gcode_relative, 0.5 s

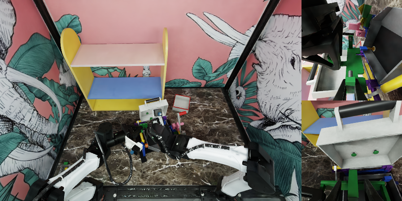R 288 30 221, 86 30 -41, 26 -95 -16, 34. L 263 91 200, 49 -85 -19, -20 10 -97, 12. Camera -112 36 878, 64 0 -77, -1 -100 0

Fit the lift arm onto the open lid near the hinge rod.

T1 G91 G1 X0.0 Y0.0 Z0.0 A-0.2 B-0.1 C0.1 S0.0
T2 G91 G1 X0.0 Y0.0 Z0.0 A0.0 B0.0 C0.0 S0.0
